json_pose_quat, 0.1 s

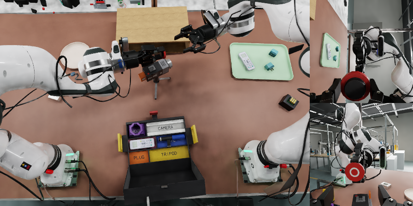R 476 -104 329, -44 90 1, 90 44 0, 77. L 428 -19 337, 28 -95 -9, 0 -9 100, 52. Camera -57 17 1048, 33 0 -94, -2 -100 0
{"right": {"position": [0.476, -0.104, 0.329], "rotation": [0.602, -0.373, -0.599, -0.375], "gripper": 0.077}, "left": {"position": [0.428, -0.019, 0.337], "rotation": [0.668, 0.731, 0.097, 0.106], "gripper": 0.052}}

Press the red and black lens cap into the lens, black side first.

{"right": {"gripper": 0.076}, "left": {"position": [0.445, -0.036, 0.329], "rotation": [0.690, 0.707, 0.110, 0.112], "gripper": 0.011}}
